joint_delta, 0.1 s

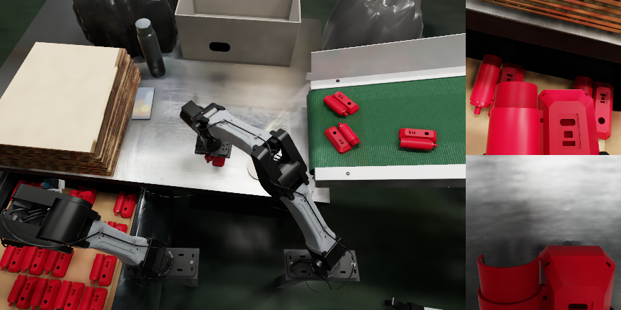R joints 45 136 114 -64 8 53, 355 88 38, 15 -5 -99, -15 -99 3, 70. L joints 80 107 54 -32 40 70, 162 520 25, 64 -4 -77, 9 -99 12, 70. Camera -106 30 889, 47 0 -88, 1 -100 1

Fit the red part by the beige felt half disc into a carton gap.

R498492491511499506487 L523659683459531627486
